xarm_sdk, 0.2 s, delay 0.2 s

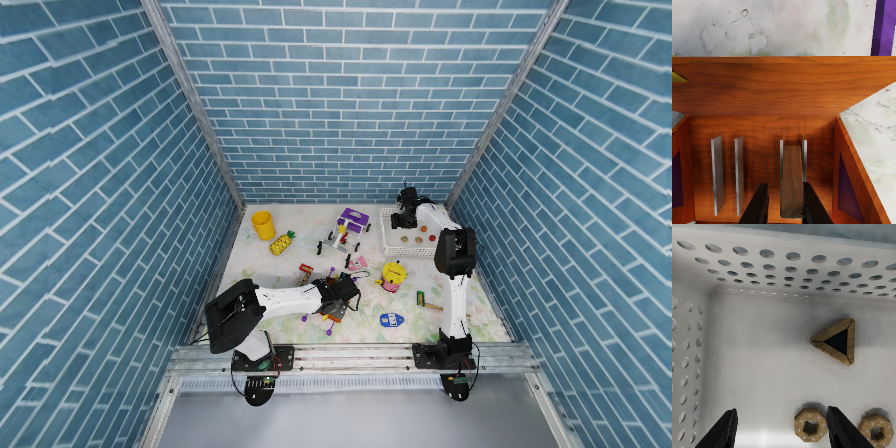R 538 -244 68, 39 1 -92, 4 -100 0, 64. L 168 66 35, 30 -13 -94, -44 -90 -2, 24. Camera -138 74 864, 65 -1 -76, -1 -100 1
right.set_servo_cartesian([538.0, -244.3, 68.2, 179.7, -23.0, 2.6])
right.set_gripper_position(585)
left.set_servo_cartesian([168.4, 66.2, 34.8, -178.9, -19.3, -26.7])
left.set_gripper_position(216)

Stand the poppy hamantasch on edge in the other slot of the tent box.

right.set_servo_cartesian([565.0, -279.8, 66.9, 180.3, -23.1, 1.9])
right.set_gripper_position(595)
left.set_servo_cartesian([167.5, 63.3, 86.8, -179.8, -19.5, -26.4])
left.set_gripper_position(190)
